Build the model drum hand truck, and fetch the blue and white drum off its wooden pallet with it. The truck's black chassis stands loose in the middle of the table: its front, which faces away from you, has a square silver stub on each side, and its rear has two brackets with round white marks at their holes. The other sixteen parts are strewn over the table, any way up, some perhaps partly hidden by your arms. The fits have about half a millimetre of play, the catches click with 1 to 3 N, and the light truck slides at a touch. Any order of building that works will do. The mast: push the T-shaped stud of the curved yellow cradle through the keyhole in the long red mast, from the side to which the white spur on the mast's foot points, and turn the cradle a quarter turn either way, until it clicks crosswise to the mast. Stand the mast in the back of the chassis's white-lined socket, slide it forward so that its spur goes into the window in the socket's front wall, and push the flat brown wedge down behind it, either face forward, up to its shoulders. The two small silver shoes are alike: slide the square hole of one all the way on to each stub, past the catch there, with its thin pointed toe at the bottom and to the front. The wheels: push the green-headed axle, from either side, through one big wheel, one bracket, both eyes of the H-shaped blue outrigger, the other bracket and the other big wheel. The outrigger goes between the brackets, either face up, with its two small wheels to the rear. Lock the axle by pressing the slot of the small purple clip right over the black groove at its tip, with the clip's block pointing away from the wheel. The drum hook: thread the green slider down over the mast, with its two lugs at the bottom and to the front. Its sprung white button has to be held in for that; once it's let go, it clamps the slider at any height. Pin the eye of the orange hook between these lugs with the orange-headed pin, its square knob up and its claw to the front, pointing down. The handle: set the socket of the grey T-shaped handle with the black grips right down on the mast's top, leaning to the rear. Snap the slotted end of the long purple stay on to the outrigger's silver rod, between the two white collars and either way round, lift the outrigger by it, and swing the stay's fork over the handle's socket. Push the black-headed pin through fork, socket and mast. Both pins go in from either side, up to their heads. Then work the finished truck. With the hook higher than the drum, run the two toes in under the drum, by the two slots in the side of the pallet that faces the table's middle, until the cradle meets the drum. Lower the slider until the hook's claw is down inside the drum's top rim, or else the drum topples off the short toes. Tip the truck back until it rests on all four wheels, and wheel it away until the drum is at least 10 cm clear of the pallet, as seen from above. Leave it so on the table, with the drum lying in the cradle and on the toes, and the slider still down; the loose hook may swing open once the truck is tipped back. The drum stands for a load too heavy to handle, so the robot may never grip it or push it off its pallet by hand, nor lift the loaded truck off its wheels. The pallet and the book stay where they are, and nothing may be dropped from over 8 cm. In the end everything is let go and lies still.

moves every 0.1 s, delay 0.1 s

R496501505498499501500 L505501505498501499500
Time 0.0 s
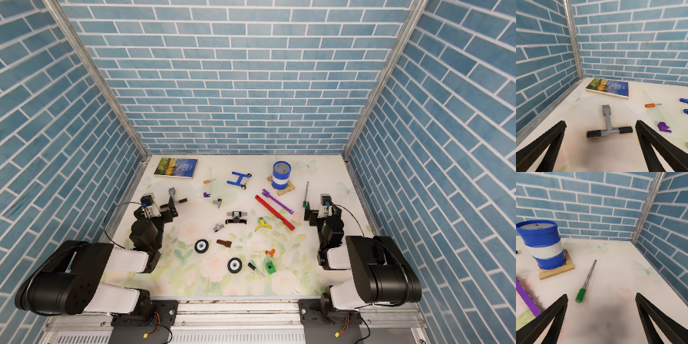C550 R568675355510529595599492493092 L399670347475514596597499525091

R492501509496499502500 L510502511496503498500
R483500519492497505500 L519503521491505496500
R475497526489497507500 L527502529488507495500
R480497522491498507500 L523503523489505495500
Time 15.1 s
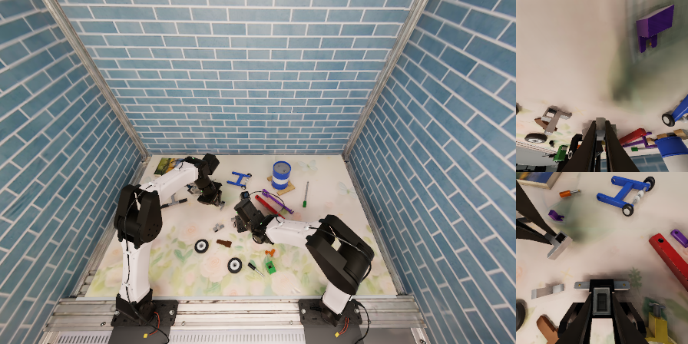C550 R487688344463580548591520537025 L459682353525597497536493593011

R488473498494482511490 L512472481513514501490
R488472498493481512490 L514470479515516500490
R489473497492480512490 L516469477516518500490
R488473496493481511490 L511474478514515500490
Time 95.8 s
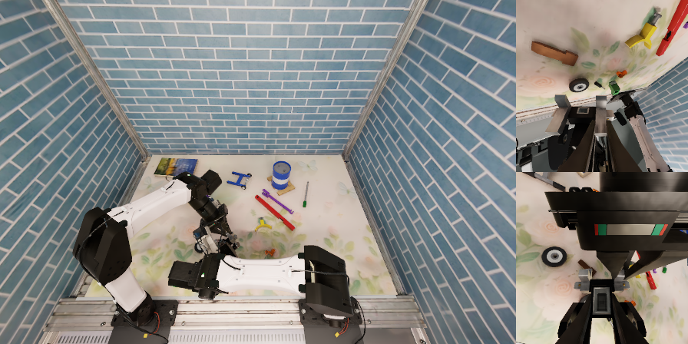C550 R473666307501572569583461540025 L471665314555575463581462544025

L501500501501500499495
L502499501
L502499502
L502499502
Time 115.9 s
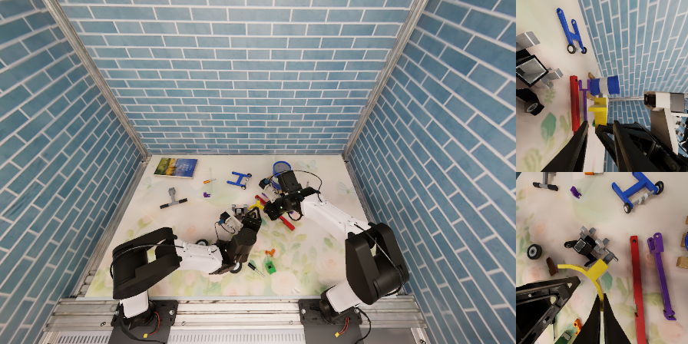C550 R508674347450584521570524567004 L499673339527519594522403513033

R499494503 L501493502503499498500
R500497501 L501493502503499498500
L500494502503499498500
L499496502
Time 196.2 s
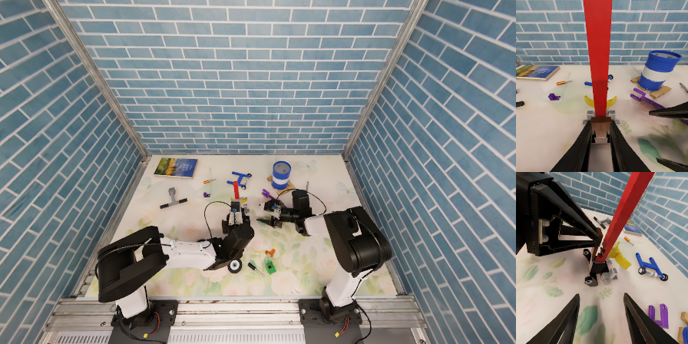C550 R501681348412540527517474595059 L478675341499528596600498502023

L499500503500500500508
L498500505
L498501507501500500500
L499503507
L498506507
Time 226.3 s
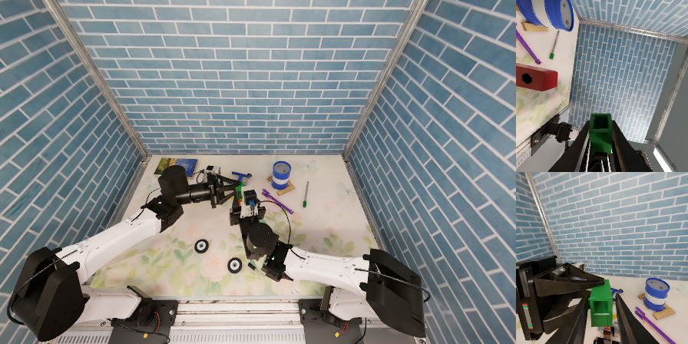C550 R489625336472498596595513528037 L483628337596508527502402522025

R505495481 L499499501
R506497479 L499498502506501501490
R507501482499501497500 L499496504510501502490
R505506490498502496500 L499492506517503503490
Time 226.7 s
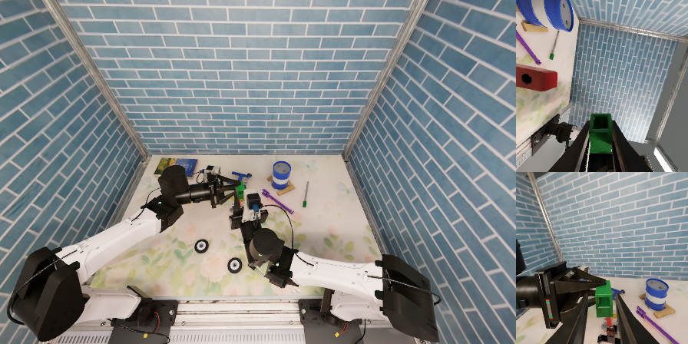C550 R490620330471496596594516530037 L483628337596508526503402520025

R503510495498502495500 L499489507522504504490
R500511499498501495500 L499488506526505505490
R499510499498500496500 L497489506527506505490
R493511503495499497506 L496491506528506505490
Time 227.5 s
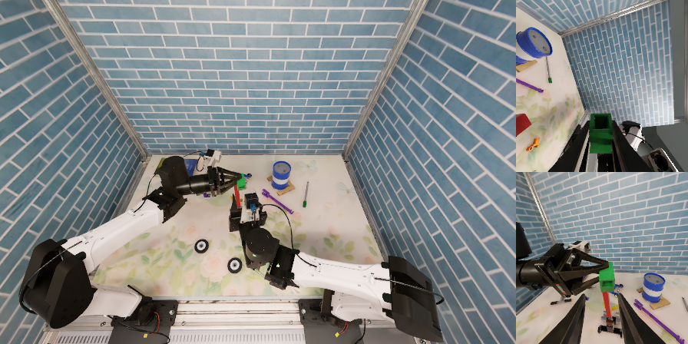C550 R485621331471509595594519527047 L483623343598505521511405469025

R477529513472500500505 L496489505530506505490
R487535510470503498507 L495493505529506505490
R494537507470505498505 L495497505528506505490
R502537504471508497506 L495503505528506505490
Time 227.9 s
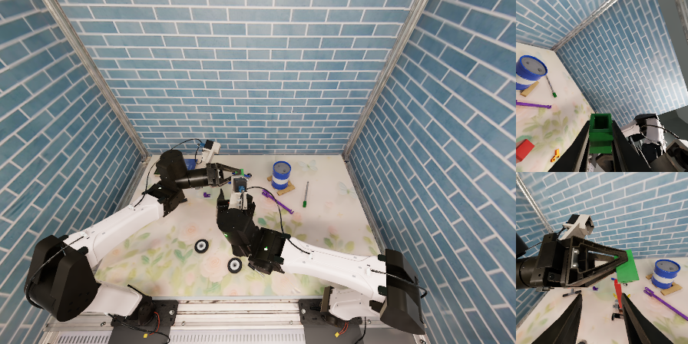C550 R480624334472531591594527520056 L482620346598504518513418445025

R508536502472509497500 L495507505528506504490
R510531500477509497500 L495510505529506504490
R511527499482508497500 L494510505530506503490
R508522498488505497500 L494511505531505503490
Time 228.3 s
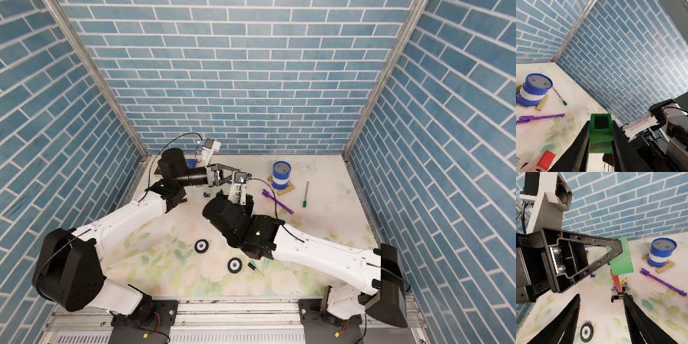C550 R482629334479549585595529507058 L482624349599503514513435425025

R505517500492503497500 L494511505531505503490
R502512501496502498500 L493513504530505503490
R500508503497502499500 L493515504530505503490
R499506504 L492516503529505502490
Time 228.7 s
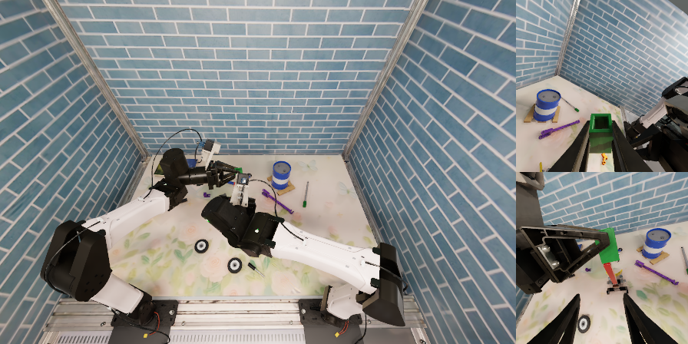C550 R483632333480552583596528505058 L481626352599502512512456411025

R499505504 L493516502526505502490
R499504503 L493515501521504502490
R499502502 L493515500518503502490
L493516500517503502490
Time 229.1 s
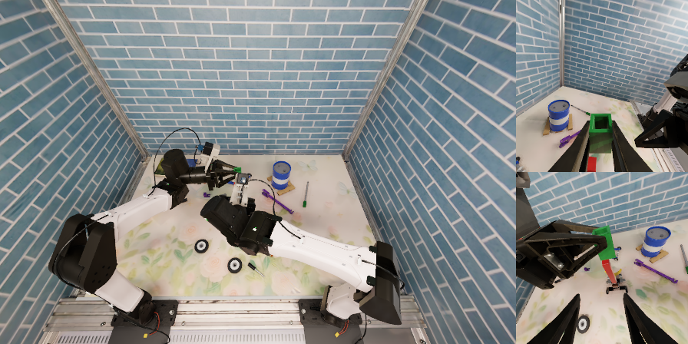C550 R483633334482554582596528503058 L480627354600501509509481402025

L492517500515503502490
L493518501513503502490
L493518500510502502490
L494515499506502502490
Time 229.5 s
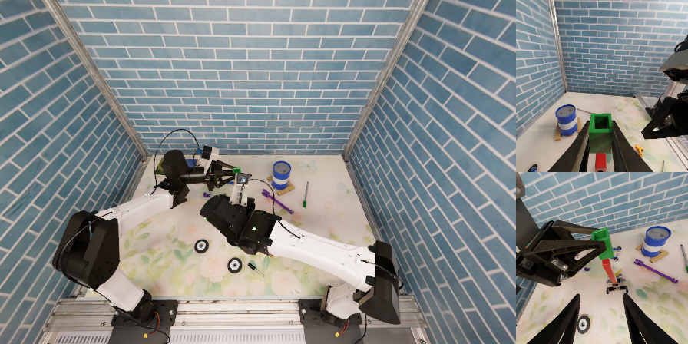C550 R483633334482554582596528503058 L479628355600500507507494400025

L495513499503501502490
L495512499
L495512500
L495512500
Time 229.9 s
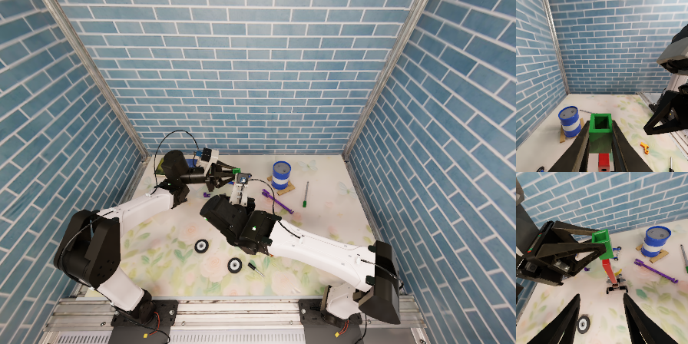C550 R483633334482554582596528503058 L479629355600501506506499400025

L496511500497501501490
L497508500497501501490
L499505499
L500502499
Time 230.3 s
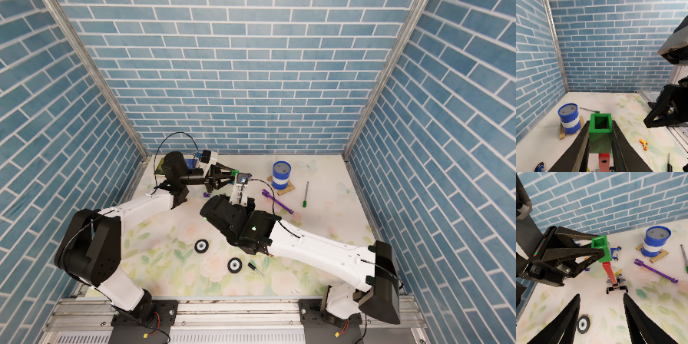C550 R483633334482554582596528503058 L478632355600502506506498400025

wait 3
L500501499
L501501498
L500502498
L498502498500499501490
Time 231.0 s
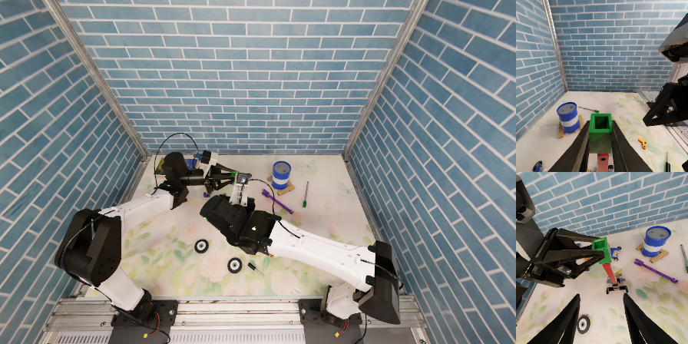C550 R483633334482554582596528503058 L478633355600502506506496400025

L498501499
L499500499
L499498499
L499498499
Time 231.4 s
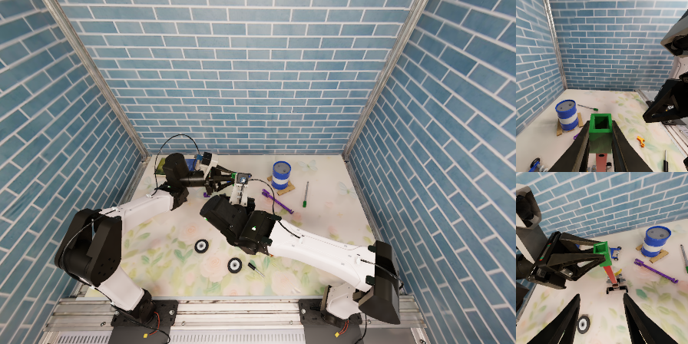C550 R483633334482554582596528503058 L478634354600503505506495400025

L499497500
L499496500
L499496500503499499490
L499496500503499499490
L499496500503499499490
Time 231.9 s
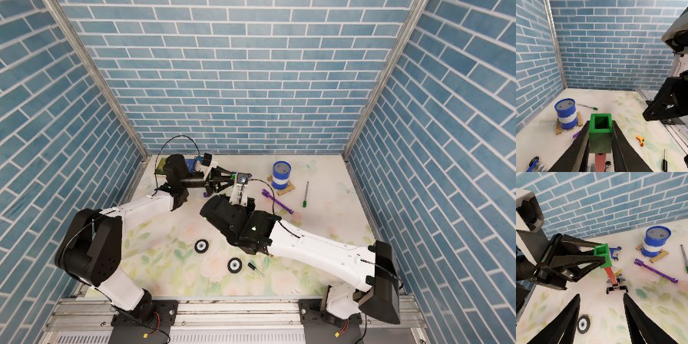C550 R483633334482554582596528503058 L477636354600504505506494400026

L499494501503499499490
L499493501503499499490
L499493501503499499490
L499493501503499499490
L499494501503499499490
L499494501503499499490
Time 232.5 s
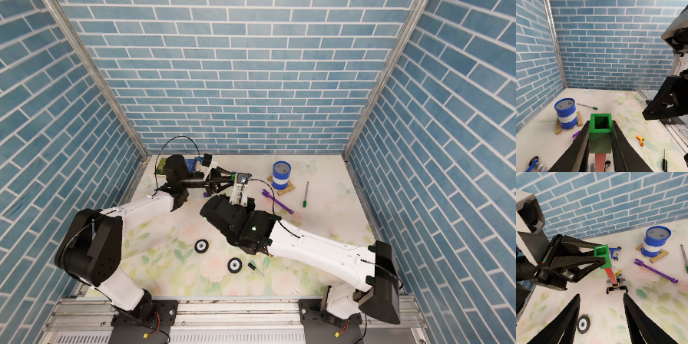C550 R483633334482554582596528503058 L477635354600503506506495400026

L500495501
L500496500
L500497500
L500497500
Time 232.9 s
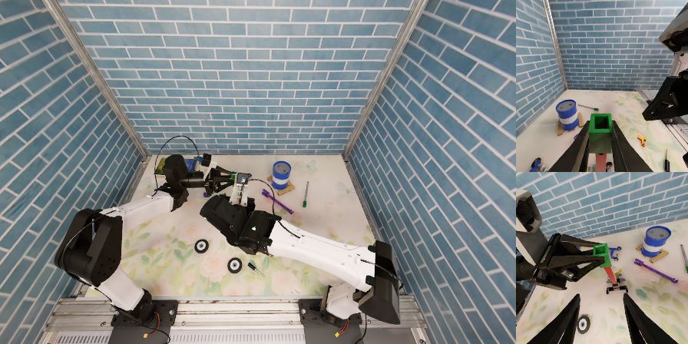C550 R483633334482554582596528503058 L477635354600503506506497400026

L500498499
L500498499
L500498499
L500498499
L500498500
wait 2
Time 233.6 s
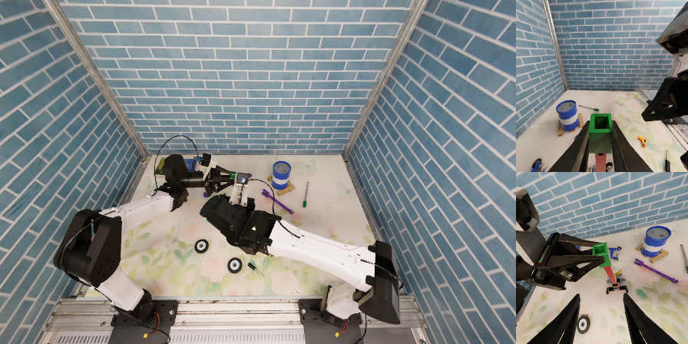C550 R483633334482554582596528503058 L477634354600503506506497400026

hold
L500500500500500500508
L500500501
hold
hold
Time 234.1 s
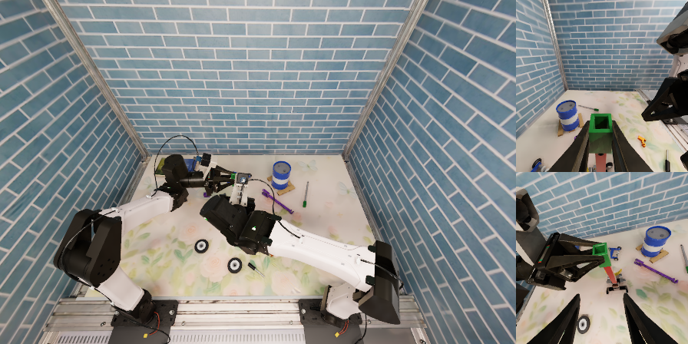C550 R483633334482554582596528503058 L477634354600502506506498400026

L501501500
L502502499
L502503499
L502503499
L501503499
L499504500
L499504500
L499504500
L499505501
L500505502
L501505501
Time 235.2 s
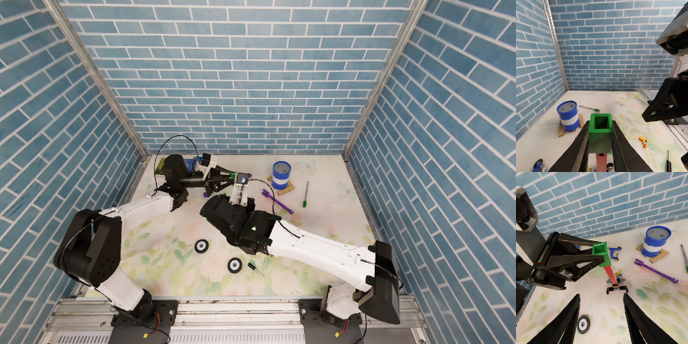C550 R483633334482554582596528503058 L477634354600502506506498400026

L503506501
L503506500
L504506499
L502507499
L501507500
L500509500
L501510500
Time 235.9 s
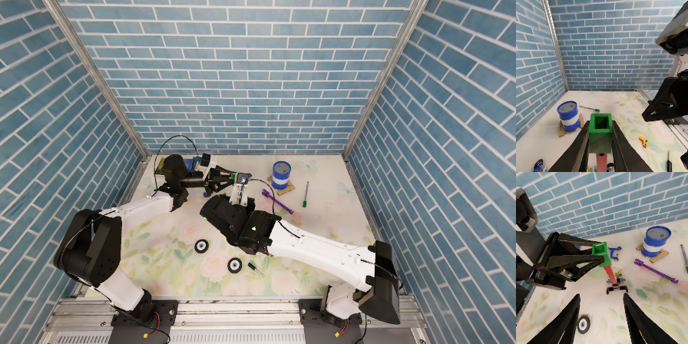C550 R483633334482554582596528503058 L477634354600502506506499400026

L501511500
L501512501
L501511501
L501511501
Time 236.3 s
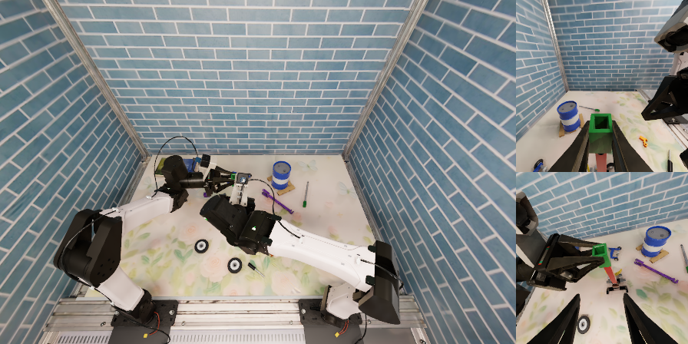C550 R483633334482554582596528503058 L477634354600502506506500400026

L501511502
L501511502
L501511502
L501511502497500501500
L501510502
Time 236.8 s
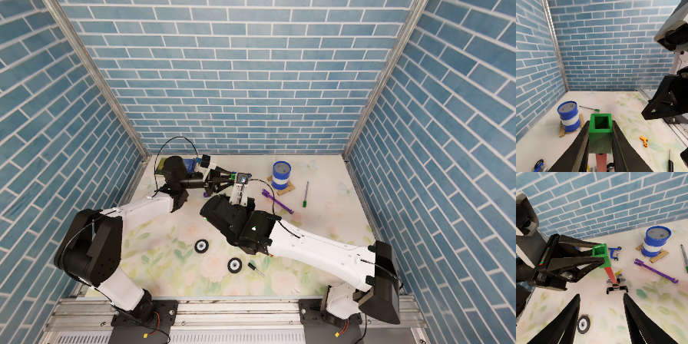C550 R483633334482554582596528503058 L477636354600502506506499400026

L501507501
L501503500
hold
hold
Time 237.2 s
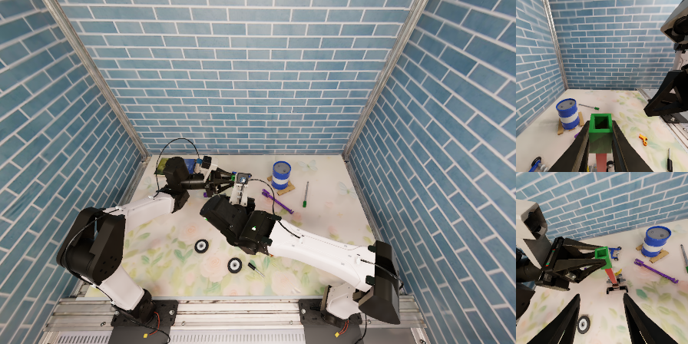C550 R483633334482554582596528503058 L477637354600502506506497400026

hold
L501501499500501500509
L502501499
L502504499498501501500
L502506499497500501500
L501506500
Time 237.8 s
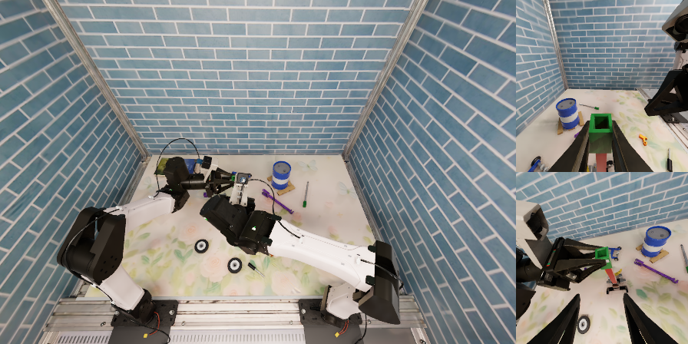C550 R483633334482554582596528503058 L477638354600503506506497400026

L501508500497500501500
L500510500496500502500
L500510500496500502500
L500510500496500502500
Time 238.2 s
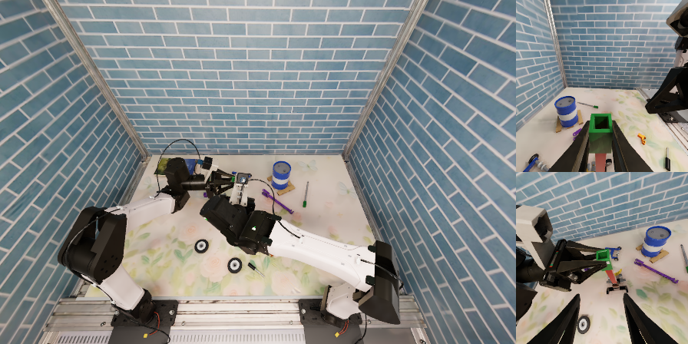C550 R483633334482554582596528503058 L477639354600504506506494400026

L501511500495500502500
L501512500495500502500
L501515500495500502500
L500518500495500502500
L500519500495500502500
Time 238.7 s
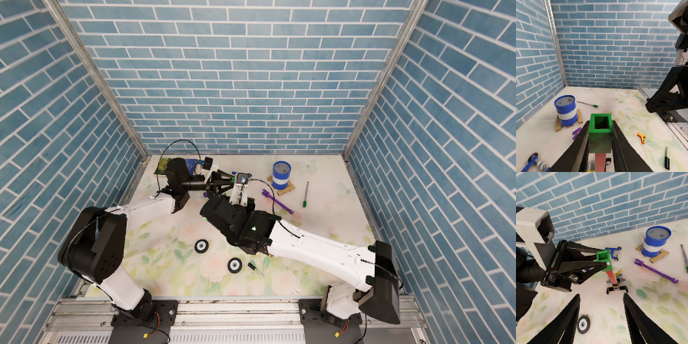C550 R483633334482554582596528503058 L477640354600504506506495400026

L501521500494500502500
L501522499494500502500
L501520499494500501500
L500519499495500501500
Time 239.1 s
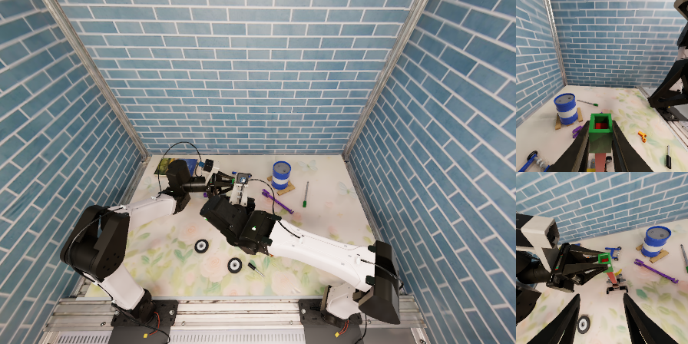C550 R483633334482554582596528503058 L477643354600504507507494400026

L500519500495500501500
L500517500495500501500
L501516499495501501500
L501516499495501501500
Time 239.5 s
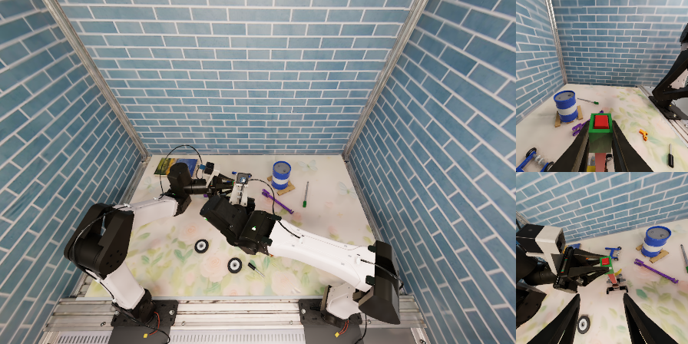C550 R483633334482554582596528503058 L477646354600504507507494400026

L501515498495501501500
L500515498496501501500
L500516498496501501500
L500516498496501501500
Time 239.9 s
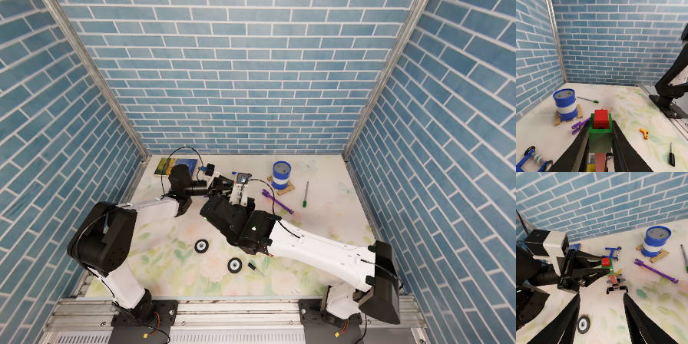C550 R483633334482554582596528503058 L477649354600504507507494400026

L501516497496501501500
L501516497496501501500
L501515498496501501500
L500516498496501501500
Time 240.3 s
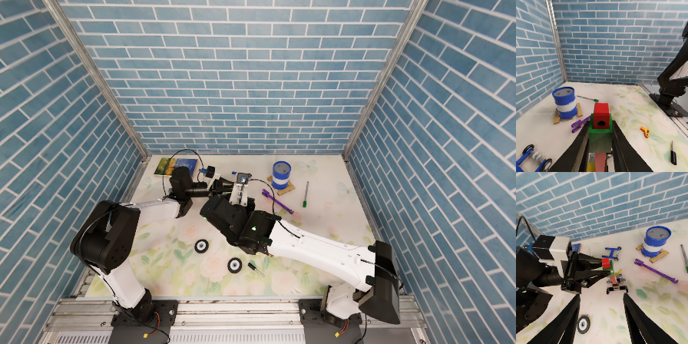C550 R483633334482554582596528503058 L477651354600505507507494400026

L500516498496501501500
L500515498496501501500
L501516497496501501500
L501516497496501501500
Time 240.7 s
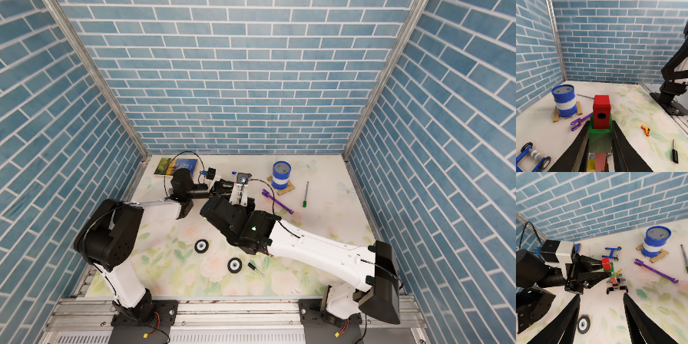C550 R483633334482554582596528503058 L477654354600505507507494400026

L501515497496501501500
L500515498496501501500
L500515498496501501500
L500514498498501500500
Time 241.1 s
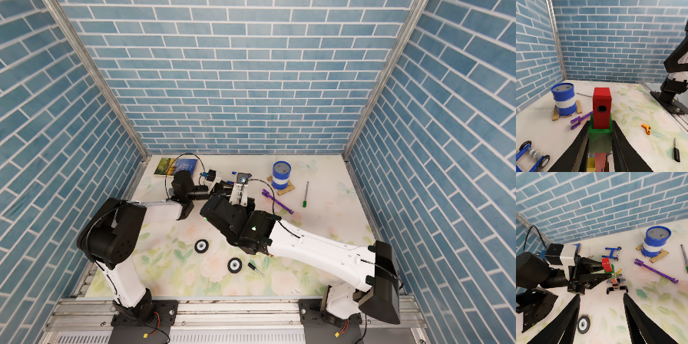C550 R483633334482554582596528503058 L477656354600505507507494400026

L501512498
L501509498500501500500
L501506498501501499500
L501504498
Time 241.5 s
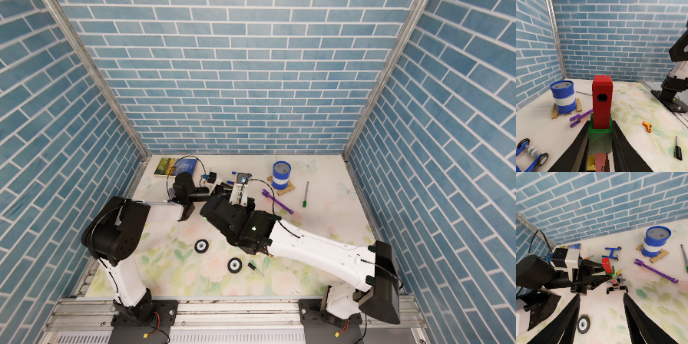C550 R483633334482554582596528503058 L477659354600504507507494400026

L501504499503501499500
L501501499503501499500
L500500499504501498500
L500499499503501499500
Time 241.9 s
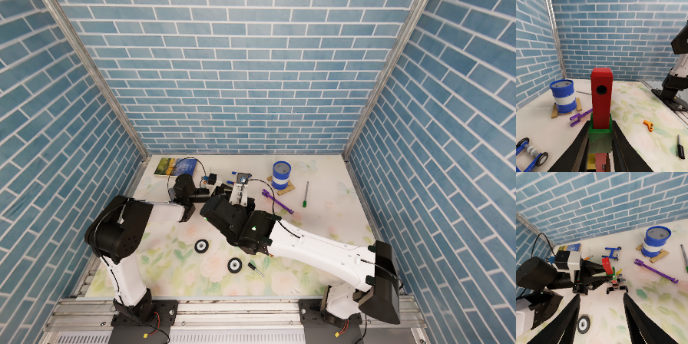C550 R483633334482554582596528503058 L477660354600504507507496400026

L501499499
L501498498
L501498498
L500498499
L500498499
hold
